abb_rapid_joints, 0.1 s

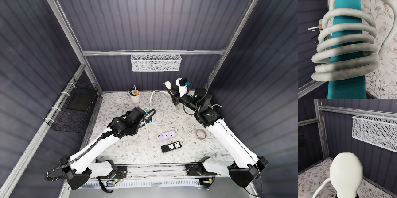R joints 27 73 79 -11 -14 -1, 353 -79 447, 75 66 -7, 66 -75 -2, 11. L joints -47 74 80 -61 -35 56, 279 146 287, 74 4 -67, -67 5 -74, 30. Camera -86 49 912, 63 -1 -78, -2 -100 -1
T_ROB_R: MoveAbsJ [26.9,73.2,79.5,-10.8,-14.4,-0.7], vmax, fine, tool0;
T_ROB_R: g_MoveTo 11.1;
T_ROB_L: MoveAbsJ [-47.2,73.9,79.8,-60.6,-34.7,55.7], vmax, fine, tool0;
T_ROB_L: g_MoveTo 30.0;

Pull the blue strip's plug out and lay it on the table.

T_ROB_R: MoveAbsJ [22.8,68.1,74.5,-13.0,-15.4,-1.7], vmax, fine, tool0;
T_ROB_R: g_MoveTo 0.0;
T_ROB_L: MoveAbsJ [-49.9,74.5,78.4,-59.1,-43.1,44.1], vmax, fine, tool0;
T_ROB_L: g_MoveTo 0.0;
